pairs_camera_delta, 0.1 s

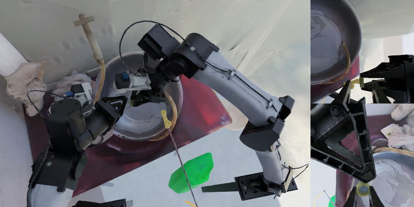R -60 -8 579, -64 53 56, -34 -84 42, 20. L -98 -2 561, 49 -51 70, 47 -52 -71, 34. Camera 771, 0 -42 -91

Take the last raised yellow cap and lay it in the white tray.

R: grip=-3 | L: position x=+9 y=+0 z=+8 rotation rx=-0.4 ry=-0.7 rz=-0.7 grip=+1
